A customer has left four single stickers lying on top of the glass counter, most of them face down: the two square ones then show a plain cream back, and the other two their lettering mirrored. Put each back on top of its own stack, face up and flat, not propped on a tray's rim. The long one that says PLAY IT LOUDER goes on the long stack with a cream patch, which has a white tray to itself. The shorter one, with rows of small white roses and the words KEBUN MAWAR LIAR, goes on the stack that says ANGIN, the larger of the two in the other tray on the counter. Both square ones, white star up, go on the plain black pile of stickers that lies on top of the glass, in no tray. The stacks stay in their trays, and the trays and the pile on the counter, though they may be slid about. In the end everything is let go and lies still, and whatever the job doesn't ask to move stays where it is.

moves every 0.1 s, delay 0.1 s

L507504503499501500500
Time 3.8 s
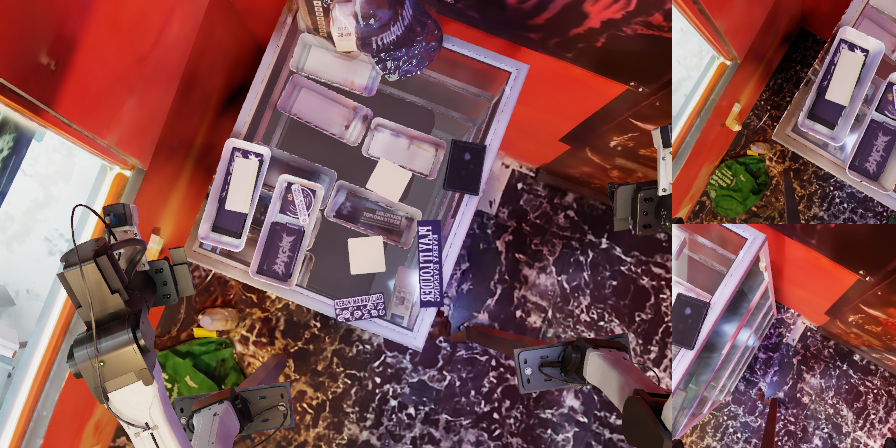C584 R609759290494587549599499514092 L433761265494588547599498516093

L513509506498503500500
L529519513496506501500
L541526519495507502500
L550533522493508502500
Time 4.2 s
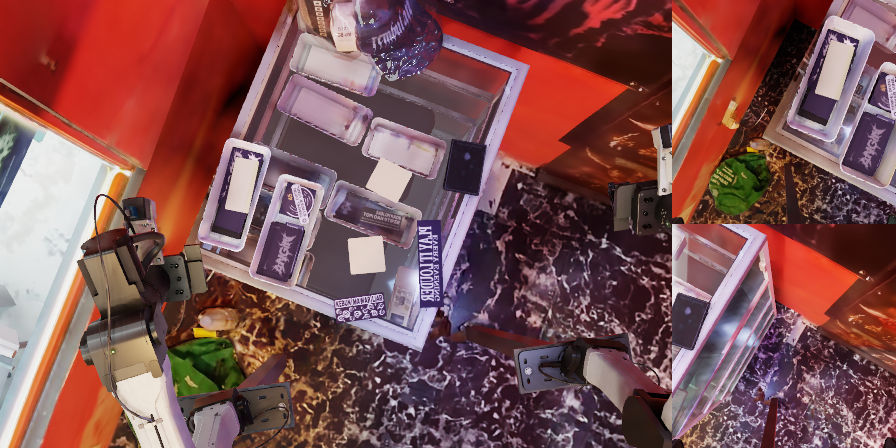C584 R609759290494587549599499514092 L440766267498590544600499508093

L551536523492506502500
L551537524492505502500
L552536525492505502500
L552536525492505502495
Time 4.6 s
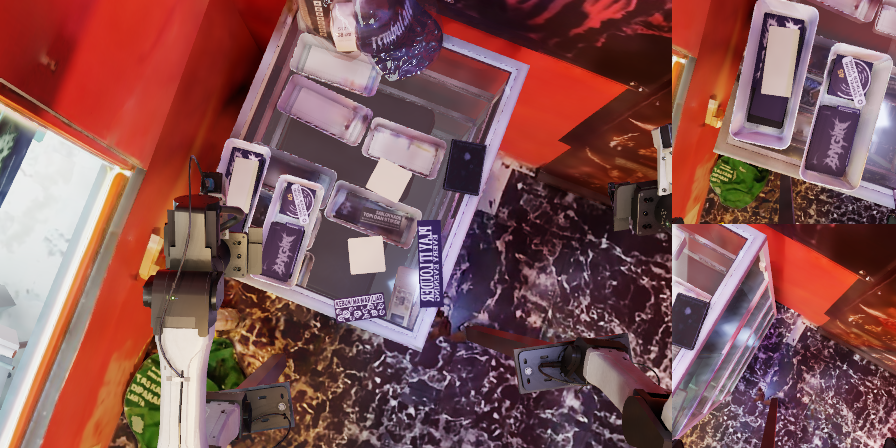C584 R609759290494587549599499514092 L459778275502594535600500493092

L553536525493506503495
L554535525494507503495
L555532527494507502500
L556528530496507501500
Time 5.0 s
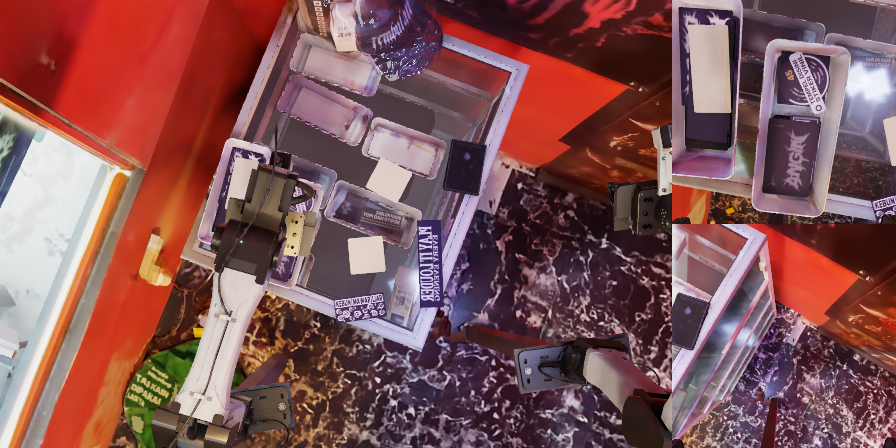C584 R609759290494587549599499514092 L477793281502598521598502481086

L558525533497508500500
L559526532497509500500
L561527531496509500500
L562529529495510500500
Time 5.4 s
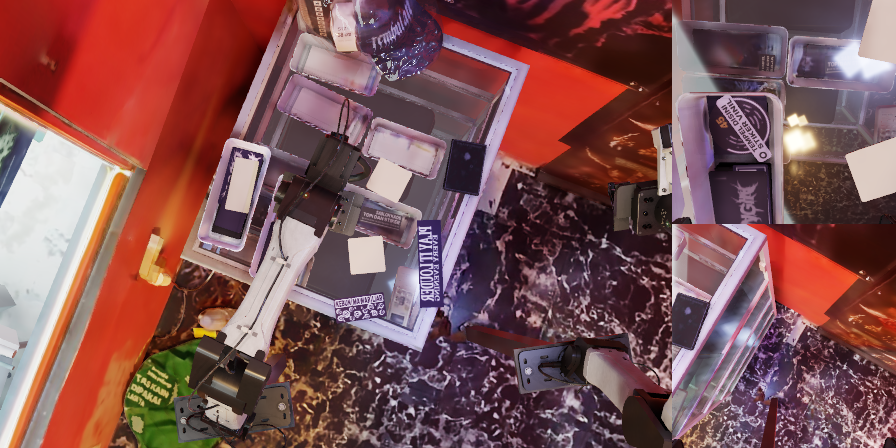C584 R609759290494587549599499514092 L495806290501599513595503469086

L562529528495510500500
L558527525495510499500
L554524523496510498500
L542516517497508497500
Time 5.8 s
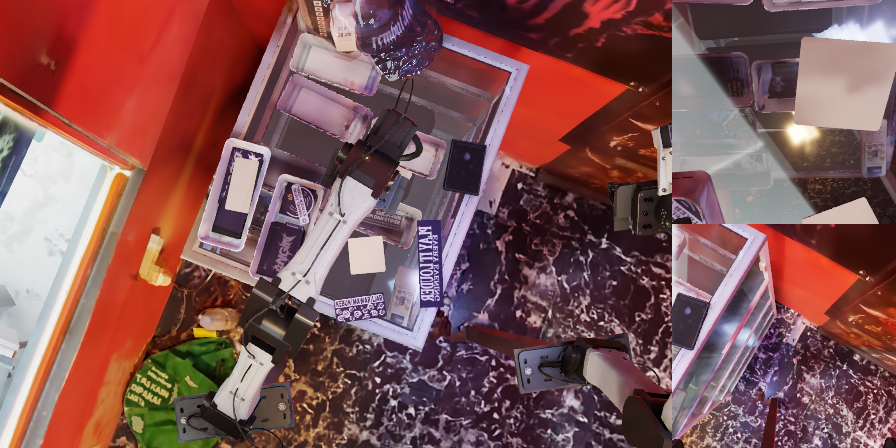C584 R609759290494587549599499514092 L513818298498600504591503459086

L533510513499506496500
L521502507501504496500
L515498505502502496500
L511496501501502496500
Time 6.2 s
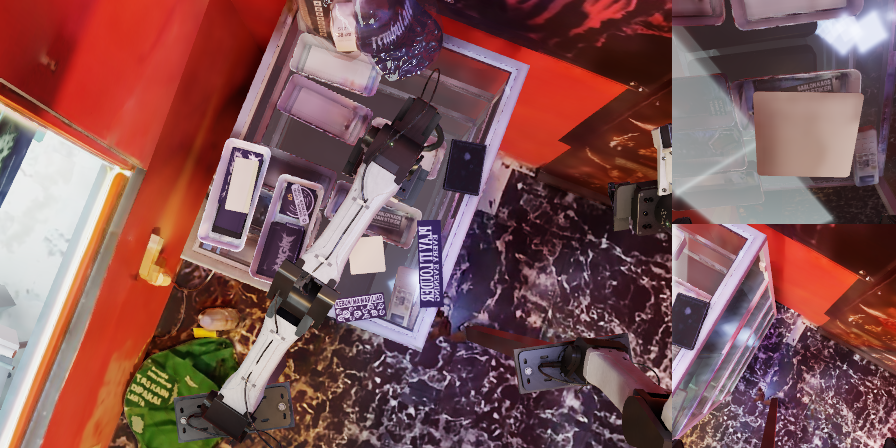C584 R609759290494587549599499514092 L520822302499600501589502455086

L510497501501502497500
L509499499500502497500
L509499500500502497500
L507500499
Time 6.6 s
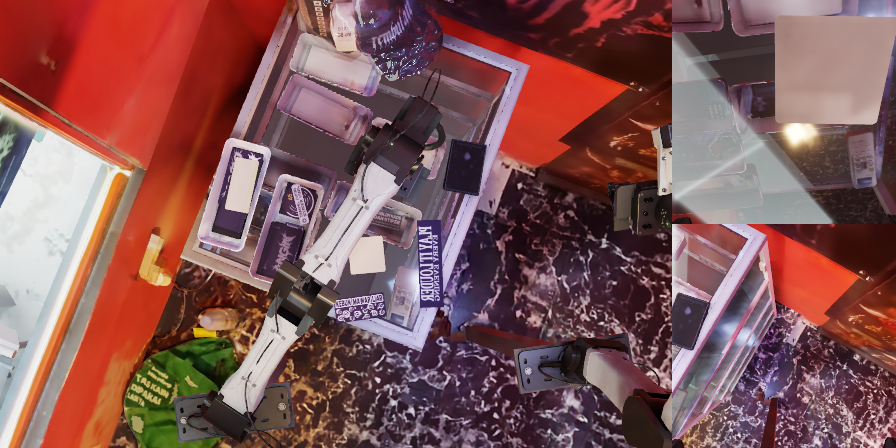C584 R609759290494587549599499514092 L521822303500600502589501454086

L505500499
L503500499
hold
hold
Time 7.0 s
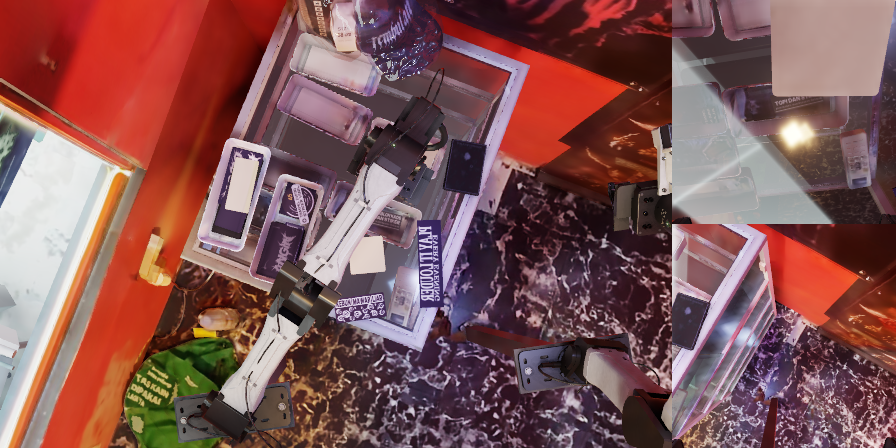C584 R609759290494587549599499514092 L523821302502600502588499453086

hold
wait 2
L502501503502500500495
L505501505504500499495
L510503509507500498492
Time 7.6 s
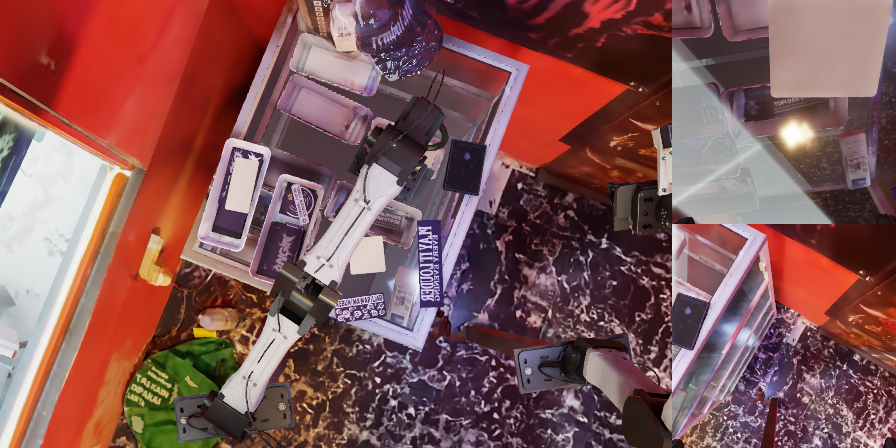C584 R609759290494587549599499514092 L524822303503600503588499453082

L513505511508500497492
L513501512510499496492
L513497514512499496492
L511494512511498496492
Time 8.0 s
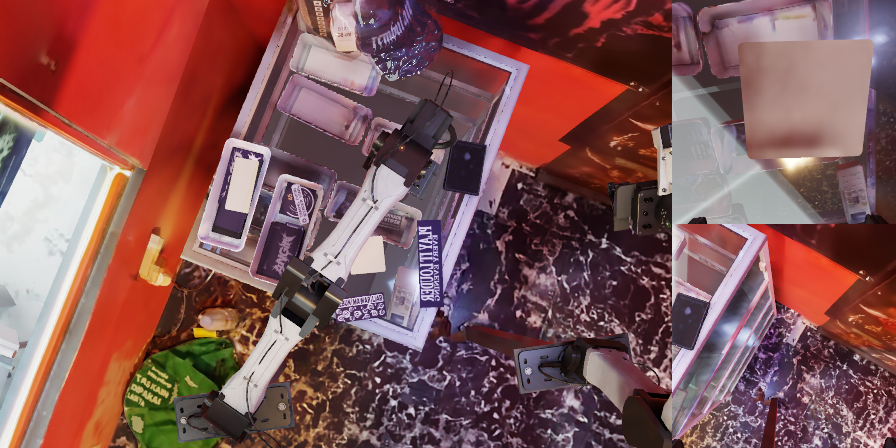C584 R609759290494587549599499514092 L530829307508599510587498451071

L512490513511498496492
L509486512509497497492
L506487511507497499492
L502491510505497500492
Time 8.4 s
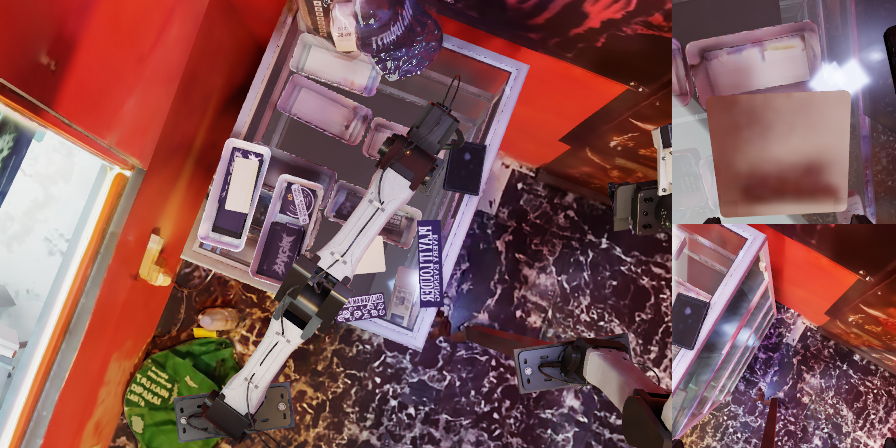C584 R609759290494587549599499514092 L535832310512598516586498449058

L501496509505497500492
L497508505502496502492
L495513503501496502492
L494516501500497503492
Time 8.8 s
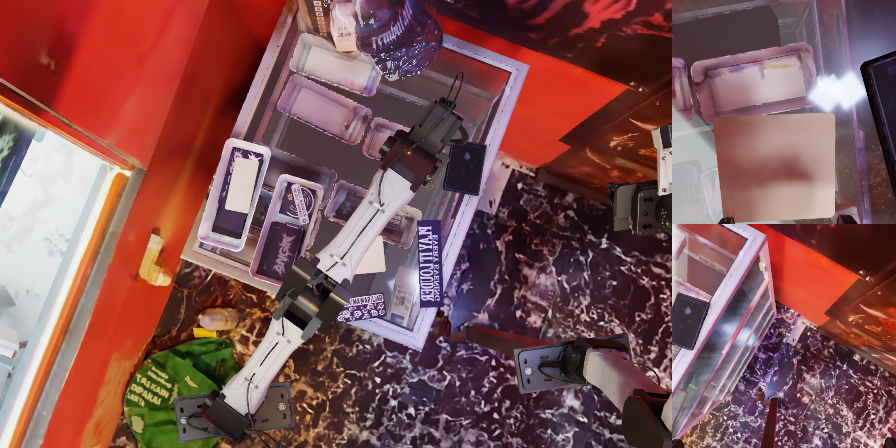C584 R609759290494587549599499514092 L537829312515597521586497450046

L493517499500497503492
L494514500500497503492
L493512499500497503492
L494508500501497503492
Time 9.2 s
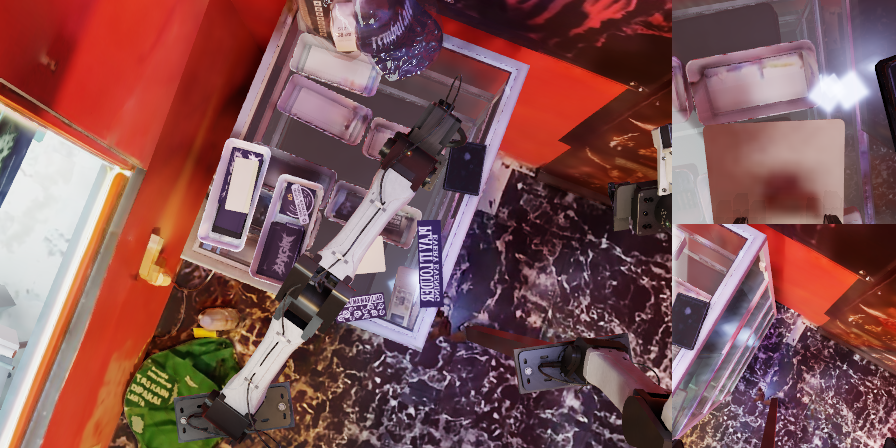C584 R609759290494587549599499514092 L537833312515597520586497450034

L493509499500497503492
L493508499500497503492
L493507499501497502492
L493507499501497502492
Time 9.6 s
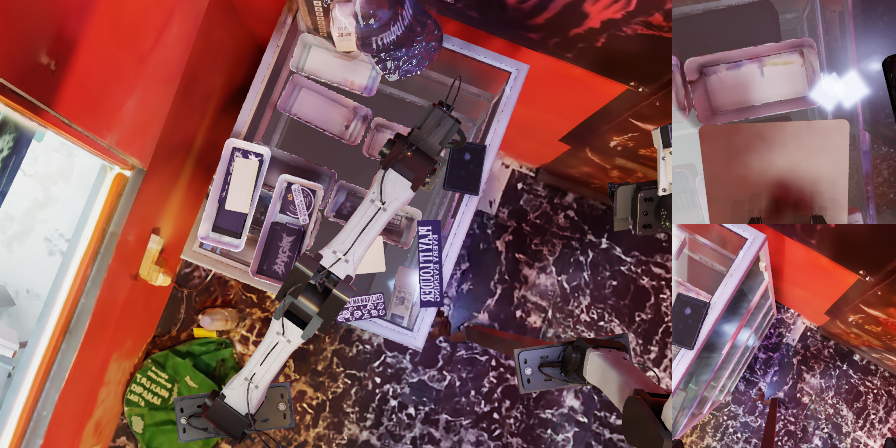C584 R609759290494587549599499514092 L536835312514597520586498450022

L493503499501497502495
L493502498500497502500
L494502498500497502500
L494502498500497502500
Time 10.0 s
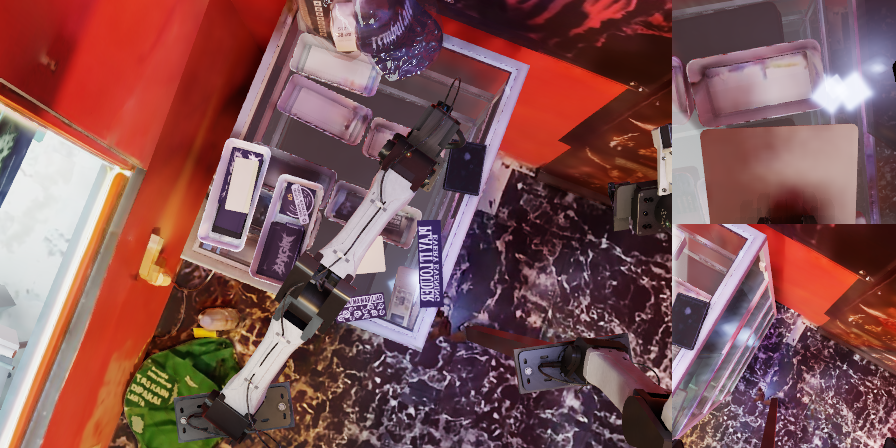C584 R609759290494587549599499514092 L536836312514597521587499450016

L494502497499497502500
L495502497
L496502498
L496502499
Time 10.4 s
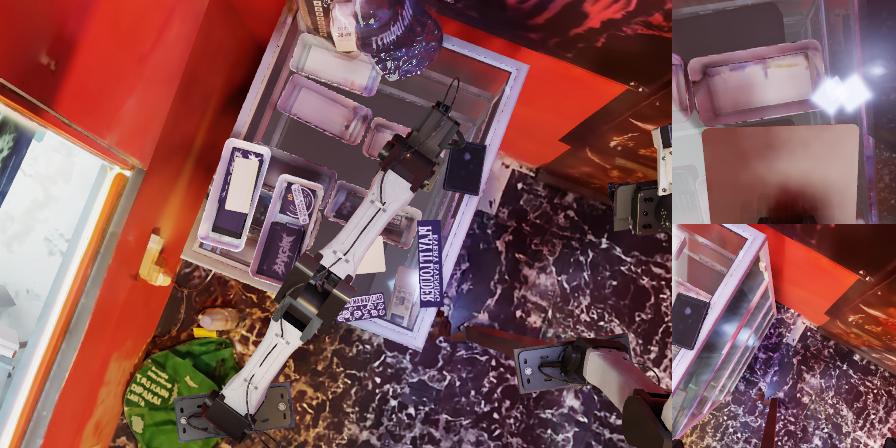C584 R609759290494587549599499514092 L536836312513597521587499452016

L497502499
L497502499
L497502499
L497502499
L498502500
L498501500
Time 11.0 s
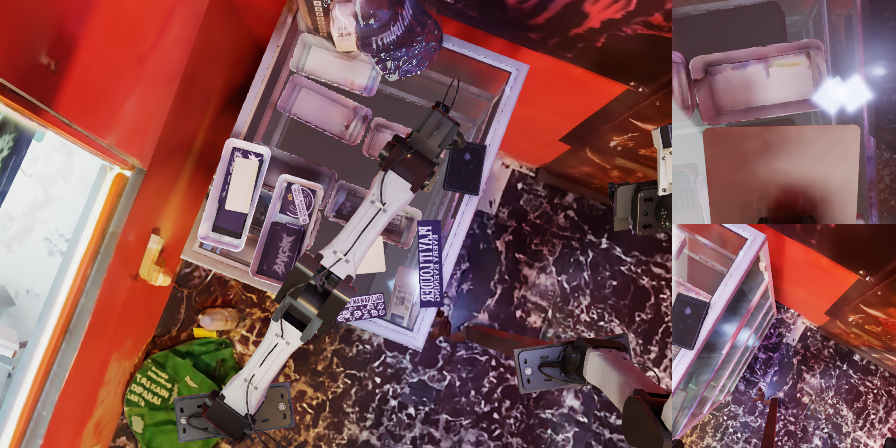C584 R609759290494587549599499514092 L536836312513597522588499452016

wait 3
L500503501
L500505501
L498505498
L496505496
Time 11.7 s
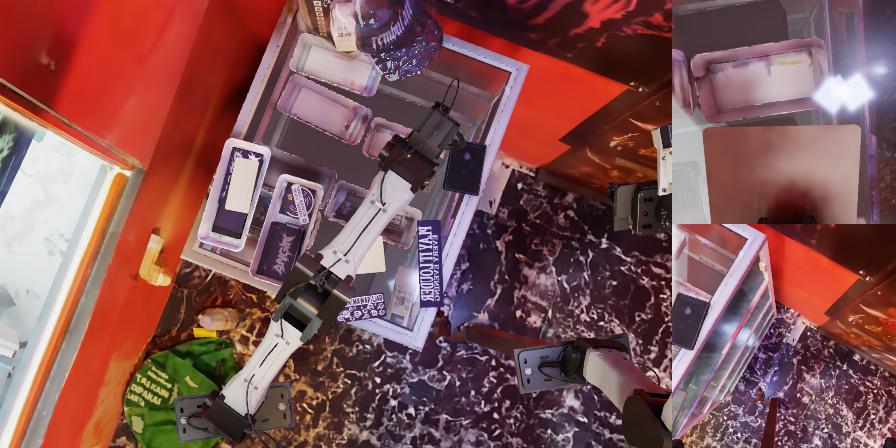C584 R609759290494587549599499514092 L535836312512597521588500452016

L492505489
L490505485
L488505482
L488505481
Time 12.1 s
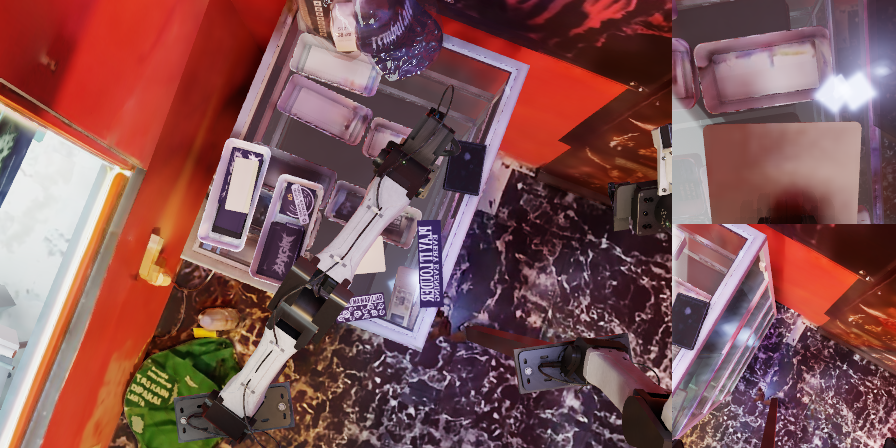C584 R609759290494587549599499514092 L533836309512597522588500452016

L488505481
L488505481
L488505481
L489505481
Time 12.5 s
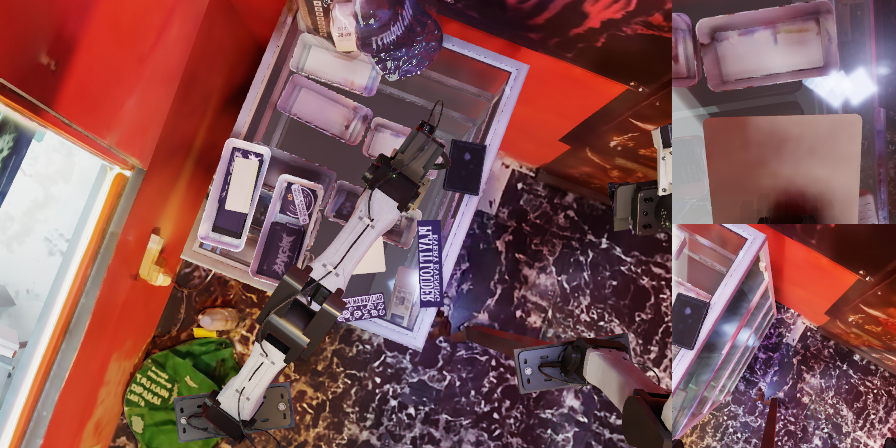C584 R609759290494587549599499514092 L528836303511597522588500452016

L489505482
L489505482
L492505485
L494504489
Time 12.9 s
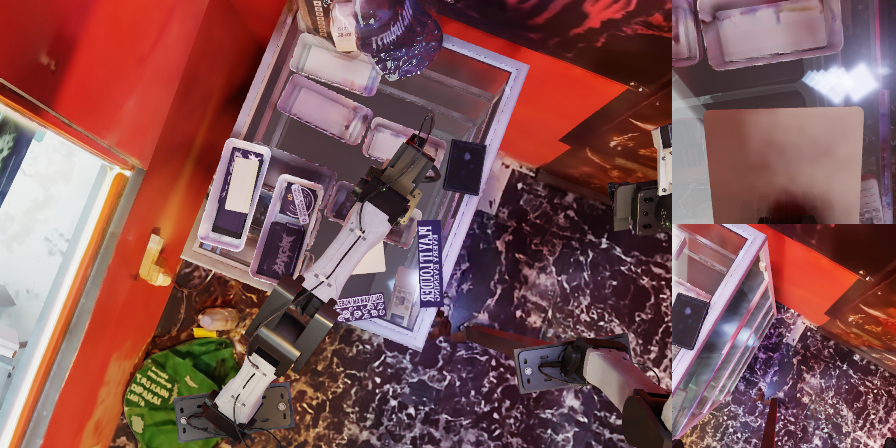C584 R609759290494587549599499514092 L524836298511597522588501452016

L498504494
L500504496
L500498497
L500492497
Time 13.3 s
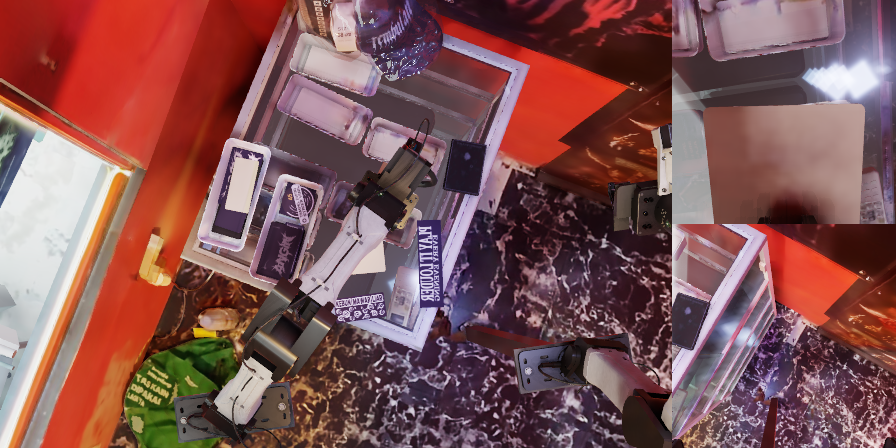C584 R609759290494587549599499514092 L523836296511597522588501452016

L501484498500501499514
L503476500501501498514
L507472507499500498523
L512466515498500498517
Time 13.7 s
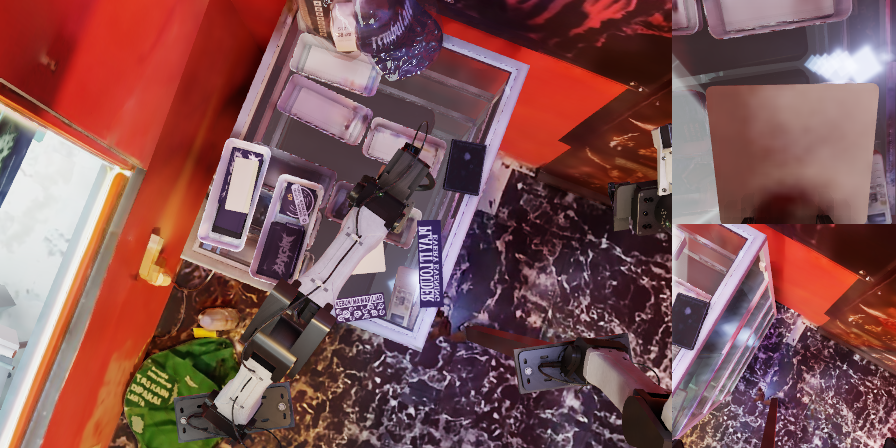C584 R609759290494587549599499514092 L520835292506599515588502452033

L519463525499500497527
L520470525497500498519
L518477522496499498523
L517480522496499497515
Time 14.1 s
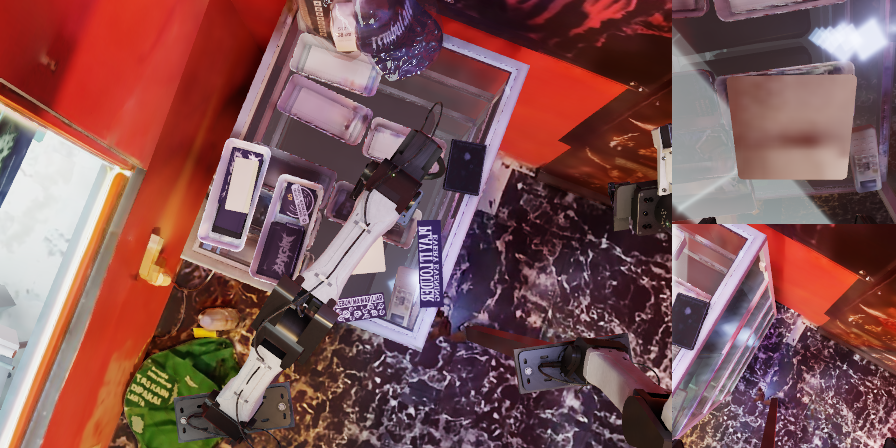C584 R609759290494587549599499514092 L522827294499600506588503452068

L515482520499499495512
L514486519501499494505
L511488515502499493500
L511491513503499493500
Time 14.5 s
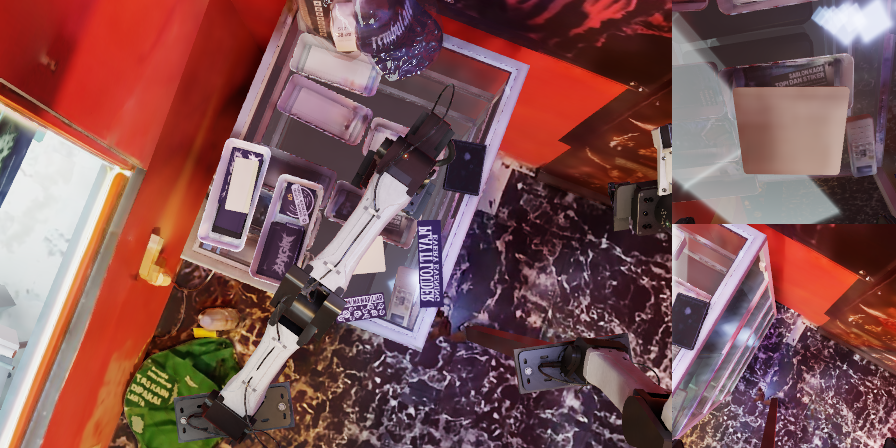C584 R609759290494587549599499514092 L523823297495600500588504452083

L509493510503499493500
L509493510503499493500
L508493509502499493500
L507493508503499494500
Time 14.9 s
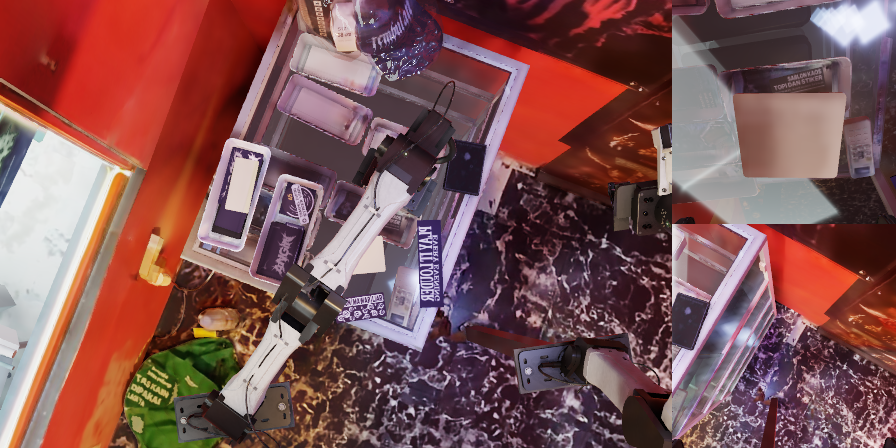C584 R609759290494587549599499514092 L524823298497600500588503453083

L505496505502500496500
L503498501
L501498499
hold
